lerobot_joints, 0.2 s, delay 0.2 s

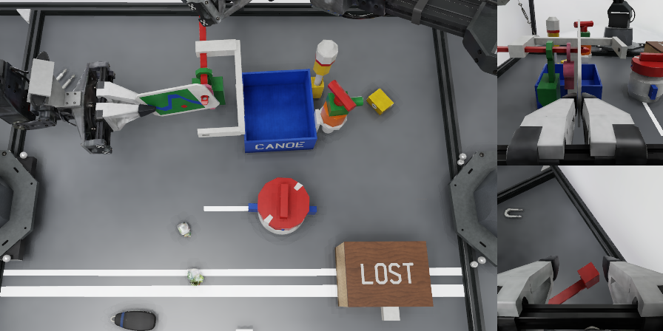R joints -35 29 -13 14 25 -12, 337 82 192, 33 71 -62, 87 -48 -9, 46. L joints 56 22 66 53 -90 -2, 154 159 125, 5 -100 1, -100 -5 1, 3. Camera -158 -16 821, 29 1 -96, 0 -100 -1
{"right_j1.pos": -34.7, "right_j2.pos": 29.2, "right_j3.pos": -12.8, "right_j4.pos": 13.5, "right_j5.pos": 24.9, "right_j6.pos": -11.9, "right_grip.pos": 71, "left_j1.pos": 55.9, "left_j2.pos": 22.2, "left_j3.pos": 66.5, "left_j4.pos": 53.1, "left_j5.pos": -89.9, "left_j6.pos": -1.9, "left_grip.pos": 5}

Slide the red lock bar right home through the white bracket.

{"right_j1.pos": -32.9, "right_j2.pos": 28.4, "right_j3.pos": -9.8, "right_j4.pos": 11.5, "right_j5.pos": 23.5, "right_j6.pos": -8.9, "right_grip.pos": 71, "left_j1.pos": 55.9, "left_j2.pos": 22.2, "left_j3.pos": 66.5, "left_j4.pos": 53.1, "left_j5.pos": -89.9, "left_j6.pos": -1.9, "left_grip.pos": 0}
